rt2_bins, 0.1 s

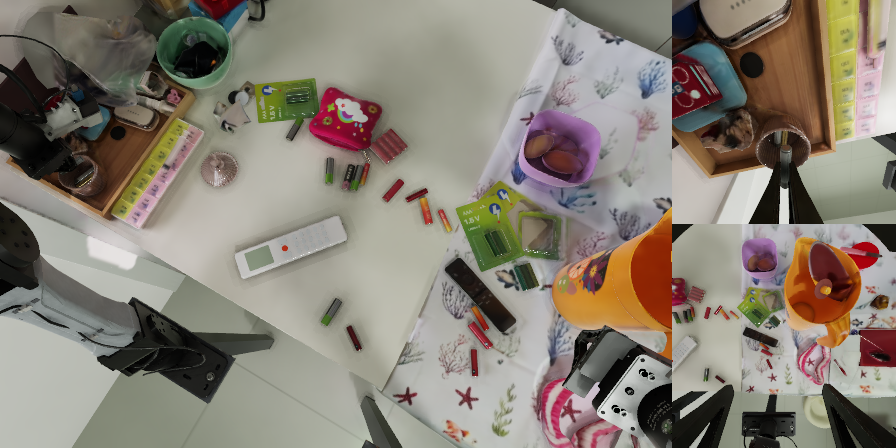R 276 -275 303, 45 1 -89, 1 -100 -1, 92. L 178 530 82, 5 -4 -100, -26 -97 3, 9. Camera 155 -8 758, 22 13 -97, 49 -87 0

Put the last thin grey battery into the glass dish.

0 128 128 128 128 128 128 0 129 130 123 130 127 128 255
